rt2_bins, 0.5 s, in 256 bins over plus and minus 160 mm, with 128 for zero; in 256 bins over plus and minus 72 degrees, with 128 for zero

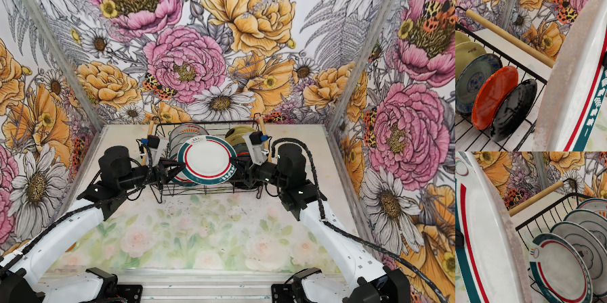R 310 -85 306, 52 83 -19, 80 -56 -24, 4. L 305 72 285, 45 -87 -20, -79 -49 35, 4. Camera -128 -66 882, 63 0 -77, 0 -100 0

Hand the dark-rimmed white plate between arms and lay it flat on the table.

0 128 128 128 129 128 128 132 129 129 127 128 128 128 255
